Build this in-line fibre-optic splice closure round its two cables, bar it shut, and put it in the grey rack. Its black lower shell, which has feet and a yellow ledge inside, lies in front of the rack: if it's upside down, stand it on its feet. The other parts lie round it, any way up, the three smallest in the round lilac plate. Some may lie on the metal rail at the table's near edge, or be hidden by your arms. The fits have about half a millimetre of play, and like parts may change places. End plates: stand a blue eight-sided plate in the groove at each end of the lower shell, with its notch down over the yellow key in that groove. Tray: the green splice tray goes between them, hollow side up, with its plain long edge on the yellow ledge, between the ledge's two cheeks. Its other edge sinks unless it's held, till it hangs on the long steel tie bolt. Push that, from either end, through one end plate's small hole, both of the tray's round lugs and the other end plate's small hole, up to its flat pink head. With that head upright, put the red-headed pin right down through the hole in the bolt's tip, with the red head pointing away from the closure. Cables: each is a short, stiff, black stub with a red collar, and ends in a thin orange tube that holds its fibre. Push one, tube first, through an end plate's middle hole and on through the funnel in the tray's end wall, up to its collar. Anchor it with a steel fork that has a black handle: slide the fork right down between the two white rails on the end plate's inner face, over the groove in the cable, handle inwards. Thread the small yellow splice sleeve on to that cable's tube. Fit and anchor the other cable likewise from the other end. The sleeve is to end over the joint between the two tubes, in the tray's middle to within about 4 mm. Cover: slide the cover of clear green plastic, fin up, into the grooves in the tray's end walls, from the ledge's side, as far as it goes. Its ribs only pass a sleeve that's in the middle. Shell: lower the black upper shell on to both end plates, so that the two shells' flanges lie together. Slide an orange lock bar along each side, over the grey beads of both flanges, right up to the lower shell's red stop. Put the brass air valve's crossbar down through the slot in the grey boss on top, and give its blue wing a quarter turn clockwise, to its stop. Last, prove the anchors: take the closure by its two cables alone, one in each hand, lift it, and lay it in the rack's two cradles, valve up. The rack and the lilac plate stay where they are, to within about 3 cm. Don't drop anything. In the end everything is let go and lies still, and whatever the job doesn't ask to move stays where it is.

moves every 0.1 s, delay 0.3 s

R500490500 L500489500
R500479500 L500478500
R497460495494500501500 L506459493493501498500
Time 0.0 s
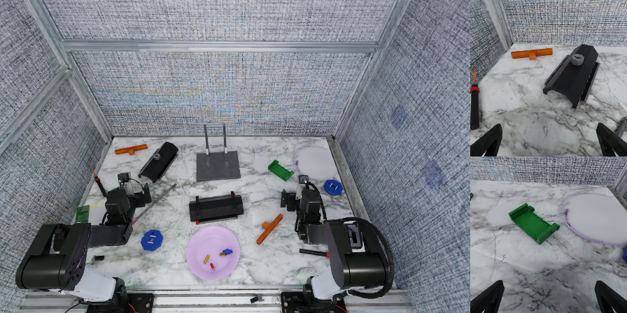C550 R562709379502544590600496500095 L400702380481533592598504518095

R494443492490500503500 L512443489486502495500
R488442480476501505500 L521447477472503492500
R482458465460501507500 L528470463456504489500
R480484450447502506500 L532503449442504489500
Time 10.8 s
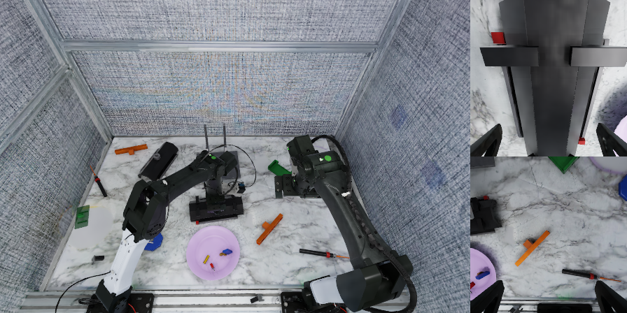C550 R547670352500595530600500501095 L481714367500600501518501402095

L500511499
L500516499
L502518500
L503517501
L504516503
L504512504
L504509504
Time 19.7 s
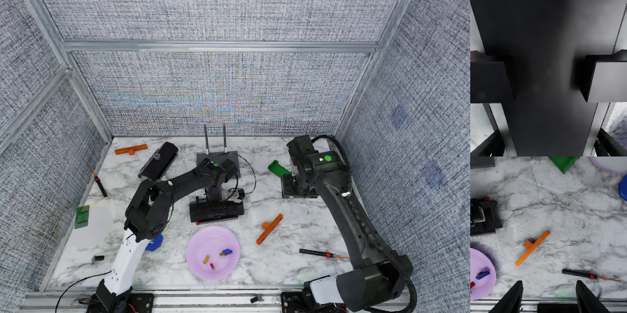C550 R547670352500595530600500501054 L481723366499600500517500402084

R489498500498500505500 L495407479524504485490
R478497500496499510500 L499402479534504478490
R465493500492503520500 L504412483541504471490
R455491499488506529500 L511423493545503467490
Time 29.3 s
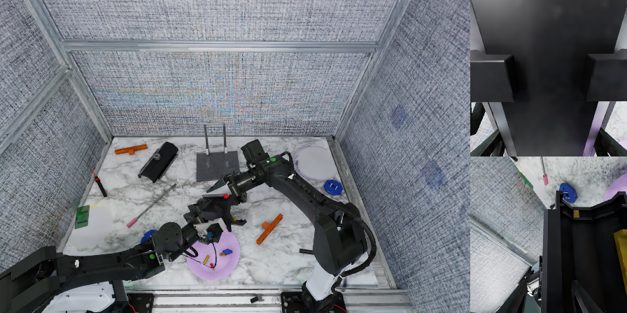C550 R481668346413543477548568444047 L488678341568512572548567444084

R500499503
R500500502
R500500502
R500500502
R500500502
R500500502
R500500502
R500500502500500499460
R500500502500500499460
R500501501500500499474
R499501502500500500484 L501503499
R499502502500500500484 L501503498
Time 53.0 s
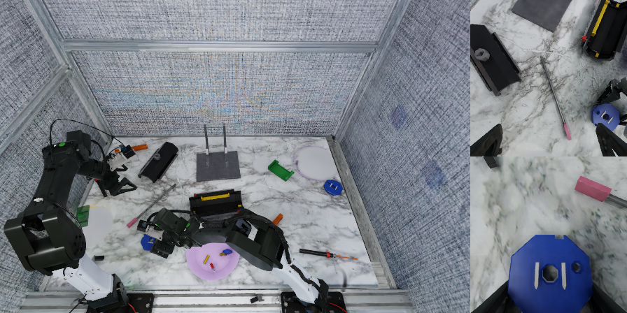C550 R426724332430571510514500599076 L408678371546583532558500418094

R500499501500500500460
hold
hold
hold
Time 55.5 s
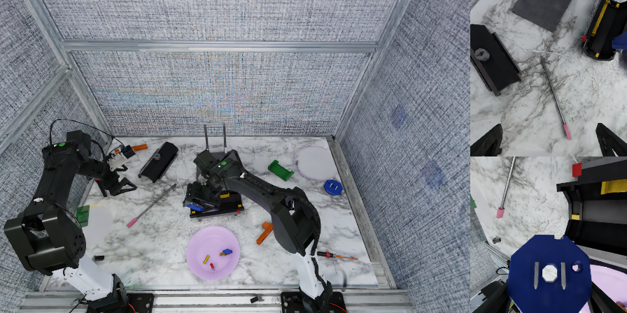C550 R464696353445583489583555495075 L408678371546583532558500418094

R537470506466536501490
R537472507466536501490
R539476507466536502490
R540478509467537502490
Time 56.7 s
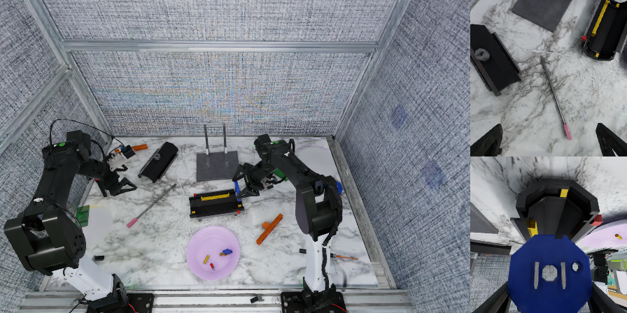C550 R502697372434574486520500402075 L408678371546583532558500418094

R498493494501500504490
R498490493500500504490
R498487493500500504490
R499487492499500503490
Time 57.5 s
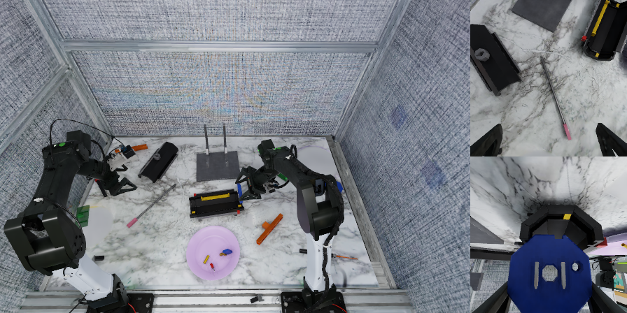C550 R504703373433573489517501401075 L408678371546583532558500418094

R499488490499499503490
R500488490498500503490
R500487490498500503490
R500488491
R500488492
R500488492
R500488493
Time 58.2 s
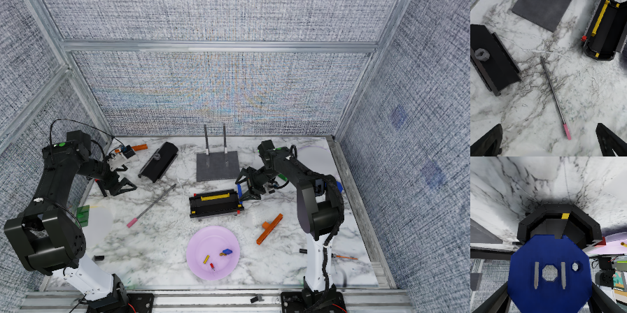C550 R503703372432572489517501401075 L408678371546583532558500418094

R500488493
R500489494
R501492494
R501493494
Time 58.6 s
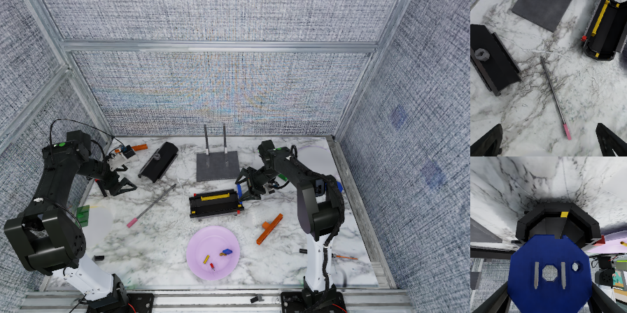C550 R503702372432572489517501401075 L408678371546583532558500418094

R501494495
R501495496
R501496496
R501496497
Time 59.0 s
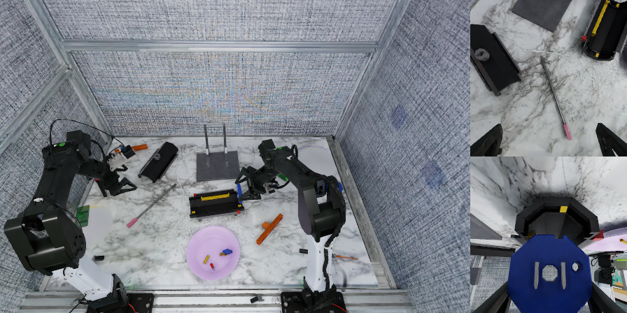C550 R503701372431571489517501401075 L408678371546583532558500418095

R501497497
R501497497
R501497498
R501498498
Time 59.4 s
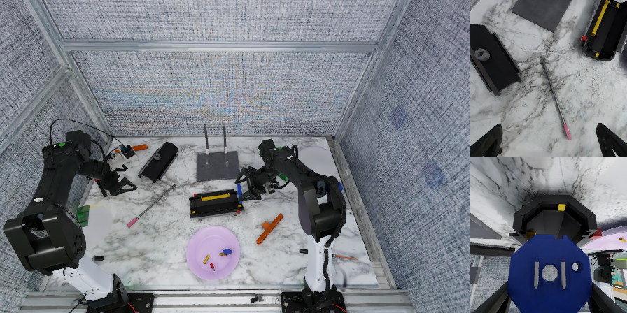C550 R503700371431571488517501401075 L408678371546583532558500418095

R501498498
R501498498
R501498498
R501498498
R500498498
R500498498
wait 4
R500504500
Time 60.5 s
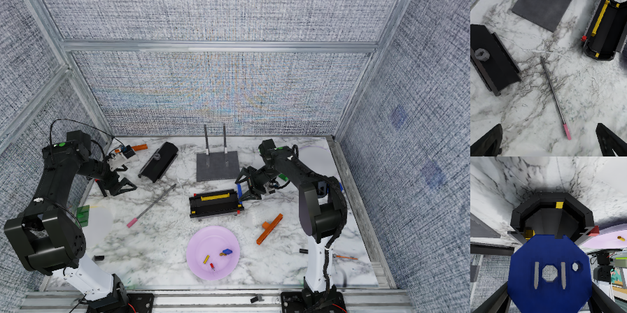C550 R503700370431571488517500401075 L408678371546583532558500418095

R501508500
R501511500
R500512502501499501490
R499511504
R498510505
R499510505
R499508505
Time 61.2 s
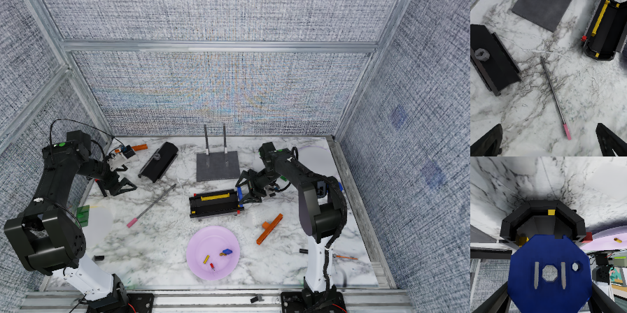C550 R504702369431571486517498402075 L408678371546583532558500418095

R499507505
R499507504
R499507504
R499507504
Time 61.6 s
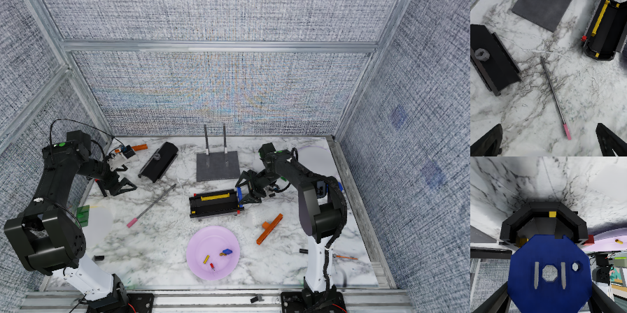C550 R503703369431571487517499402075 L408678371546583532558500418095

R499507504
R499507504
R499507504
R499507504
R500507503
R500507502
R500507501
R500507501
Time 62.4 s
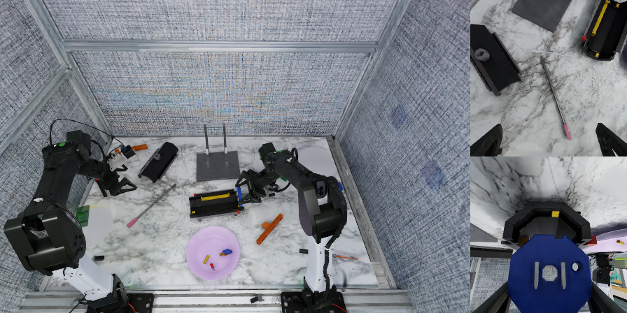C550 R503703370430571488518500402075 L408678371546583532558500418095

R500507500
R501507500
R501508501
R502509501
R502509501
R502508501
R502508501
R501508501
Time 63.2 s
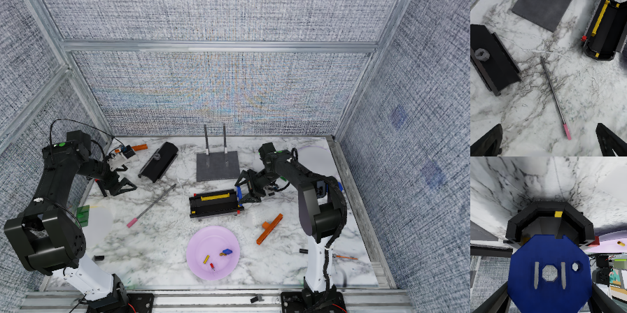C550 R503703370430570488518502402075 L408678371546583532558500418095

R501507501
R501508501
R501507501
R501507501
R501507501
R501507501
R501507501
R501506501
R501503501
hold
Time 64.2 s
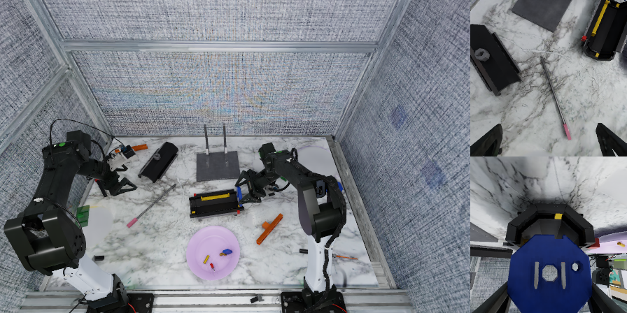C550 R503704370430570488518501402075 L408678371546583532558500418095

hold
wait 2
R500502500500500500509
R500504500
R500507500
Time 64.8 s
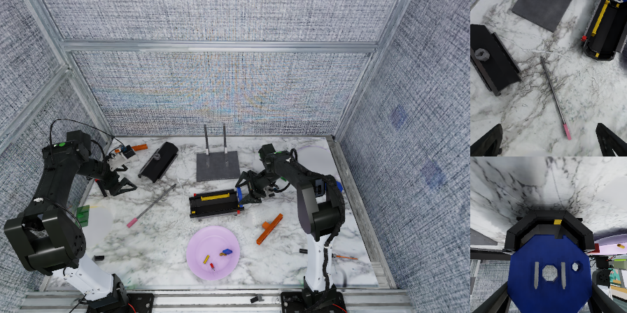C550 R504705370430571487518500402075 L408678371546583532558500418095

R500510500
R500512499
R500512498
R501512499
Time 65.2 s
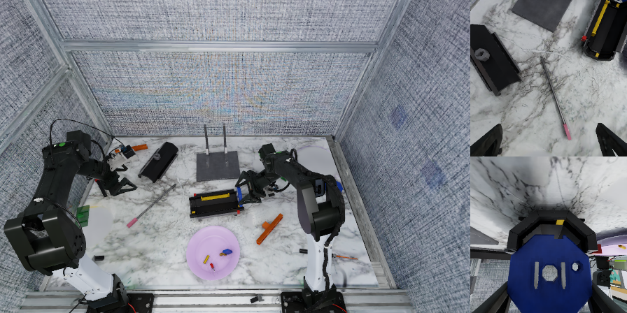C550 R503706371430570488518501402076 L408678371546583532558500418095

R501513499
R501512499
R501512499
R501509499
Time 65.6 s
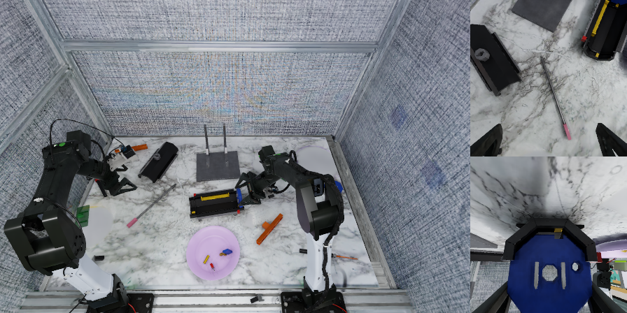C550 R503708371430570487518500402076 L408678371546583532558500418095

R501506499
R501504499
R501504499
R501504499
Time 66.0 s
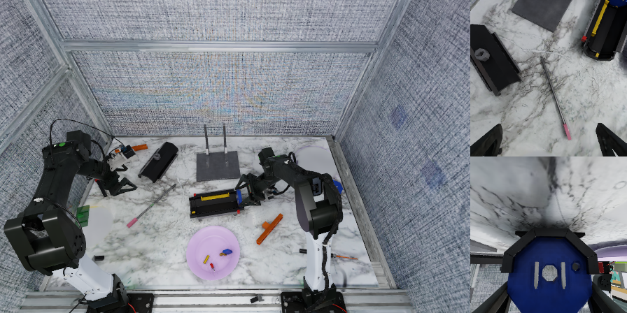C550 R503710371430570487518500402076 L408678371546583532558500418095

R501504499
R501504499
R501504499
R501504499
R501504499
R501504499
R501504499
R501503499
R501502499499500500520
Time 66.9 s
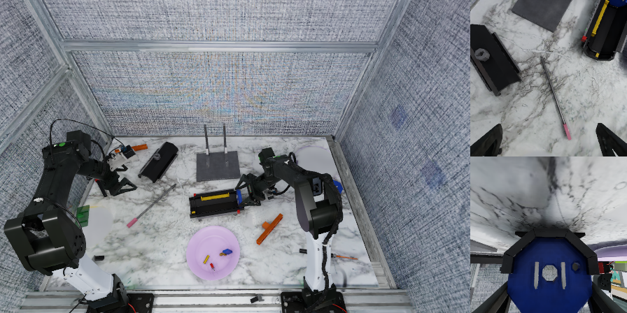C550 R503710371429570487518500402076 L408678371546583532558500418095

R500500500500500500520
R500499500500500500512
R500496501
R500485501
R501474501
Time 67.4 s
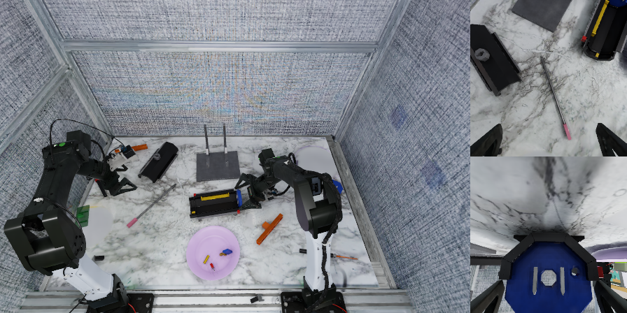C550 R503712370430570487518500402094 L408678371546583532558500418095

R507456502503500499500
R514440504506500498500
R539443508517497491500
R563450510526493485500
R580465510532489478500
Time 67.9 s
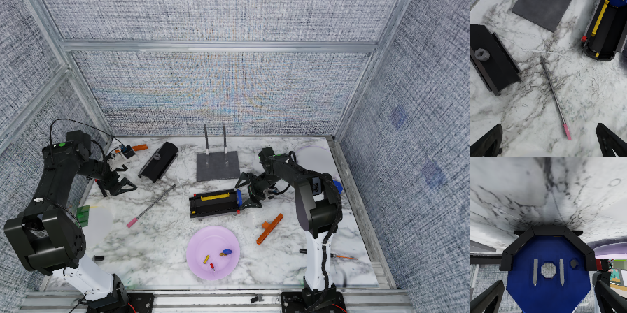C550 R504710370430570486518499402095 L408678371546583532558500418095

R587477512533485473500
R586485512532480469500
R586490511529478466500
R586492512525476464500
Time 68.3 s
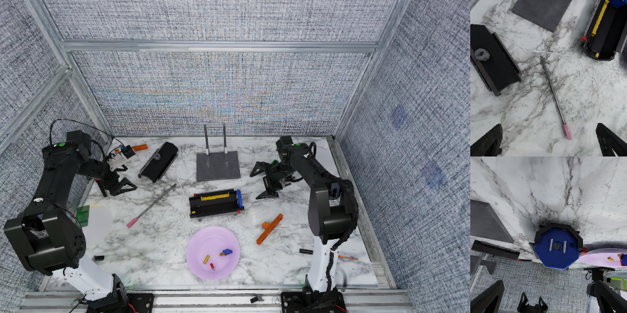C550 R519698375437577498521515403095 L408678371546583532558500418095

R587491514523475463500
R587491516519475463500
R587490519517475463500
R587492522513477464500
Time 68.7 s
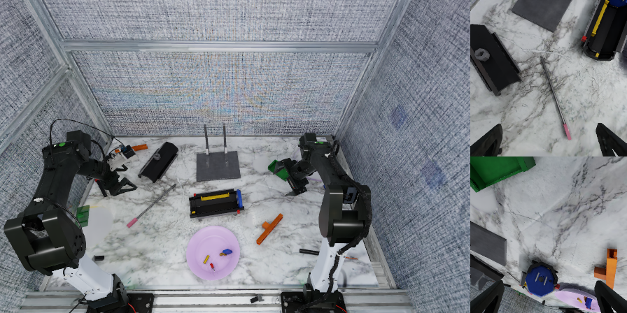C550 R549700380463592513546530417095 L408678371546583532558500418095

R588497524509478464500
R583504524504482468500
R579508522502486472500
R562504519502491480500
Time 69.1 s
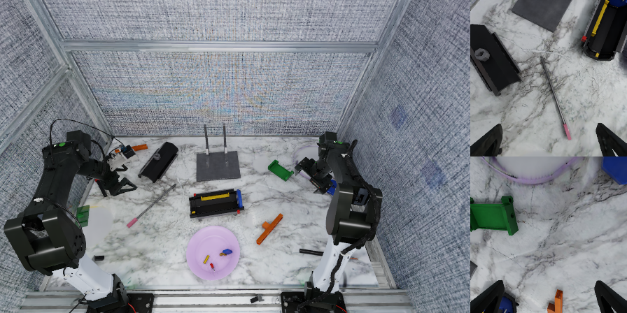C550 R574702384489597519571522433095 L408678371546583532558500418095

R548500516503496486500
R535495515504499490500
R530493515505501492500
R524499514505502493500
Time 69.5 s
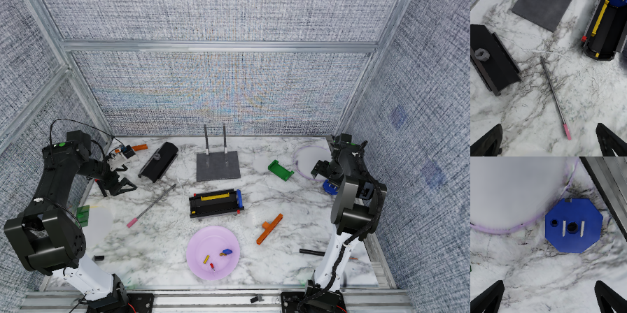C550 R596709388507598517581505442095 L408678371546583532558500418095

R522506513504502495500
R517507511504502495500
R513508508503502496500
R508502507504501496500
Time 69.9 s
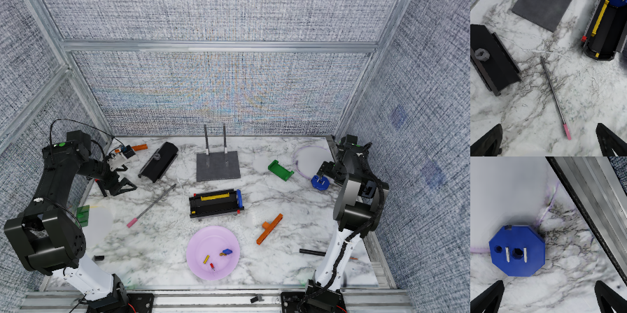C550 R603712390511598518581502442095 L408678371546583532558500418095

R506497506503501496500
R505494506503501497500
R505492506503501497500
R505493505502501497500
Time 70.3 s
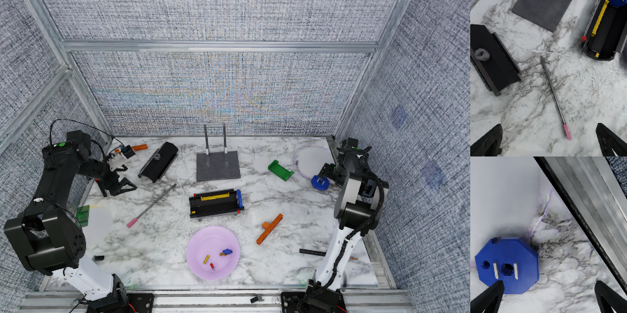C550 R605717391512598519581501441095 L408678371546583532558500418095

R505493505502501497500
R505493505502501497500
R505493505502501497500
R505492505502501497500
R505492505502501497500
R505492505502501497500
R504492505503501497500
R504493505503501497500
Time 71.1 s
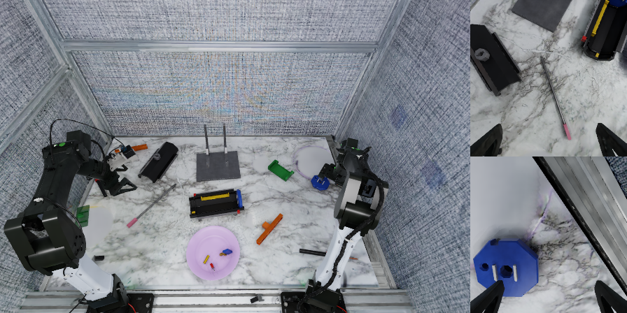C550 R605717391512597519581501441095 L408678371546583532558500418095

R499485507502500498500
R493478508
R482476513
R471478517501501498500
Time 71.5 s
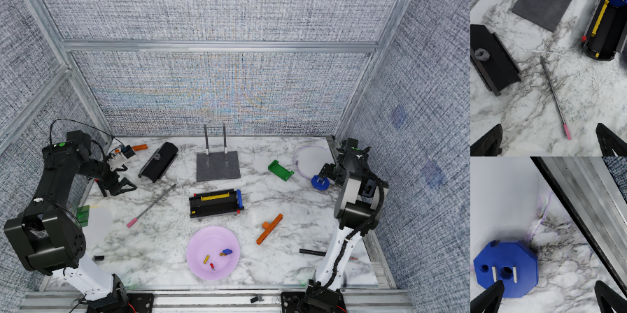C550 R606717391513597519581501441095 L408678371546583532558500418095

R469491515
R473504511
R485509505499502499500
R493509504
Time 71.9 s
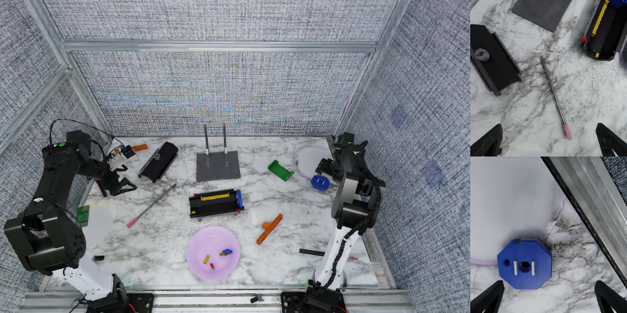C550 R601712395514597521582501442095 L408678371546583532558500418095

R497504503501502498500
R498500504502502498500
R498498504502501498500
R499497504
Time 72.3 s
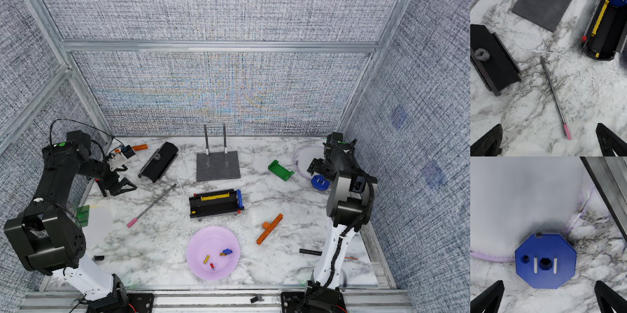C550 R595715396513597519582500443095 L408678371546583532558500418095

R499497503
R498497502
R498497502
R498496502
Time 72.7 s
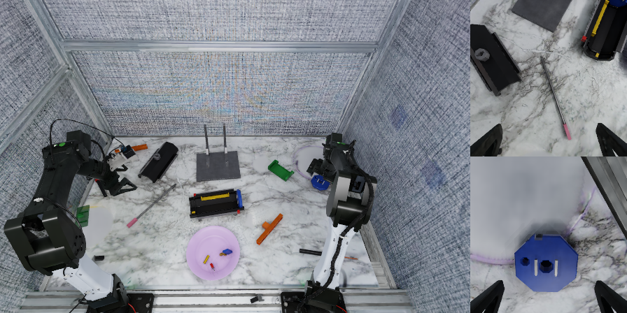C550 R595716397513597520582500443095 L408678371546583532558500418095

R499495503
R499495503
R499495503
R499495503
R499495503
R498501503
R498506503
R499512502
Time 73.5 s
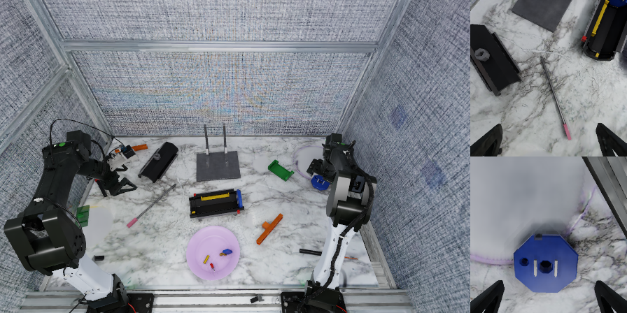C550 R595716397514597519582500443095 L408678371546583532558500418095

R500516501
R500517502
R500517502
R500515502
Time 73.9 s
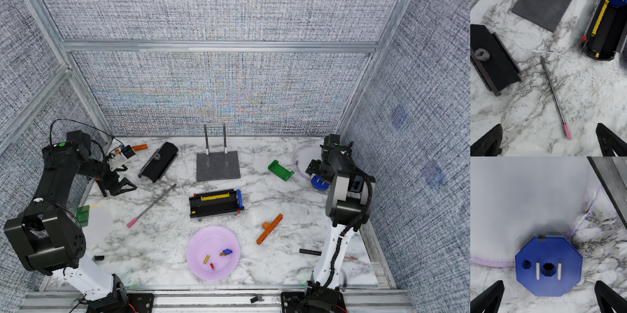C550 R594718397515597520582500443095 L408678371546583532558500418095

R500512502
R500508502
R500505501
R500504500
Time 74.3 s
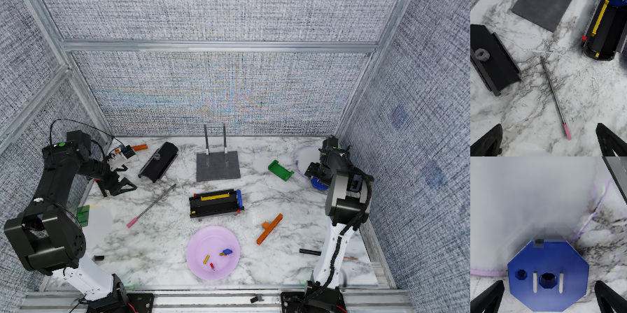C550 R594723397515597520582500442095 L408678371546583532558500418095

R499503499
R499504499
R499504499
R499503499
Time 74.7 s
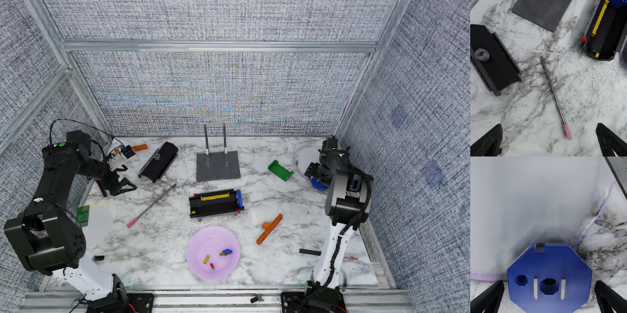C550 R594723398515597521582500442095 L408678371546583532558500418095

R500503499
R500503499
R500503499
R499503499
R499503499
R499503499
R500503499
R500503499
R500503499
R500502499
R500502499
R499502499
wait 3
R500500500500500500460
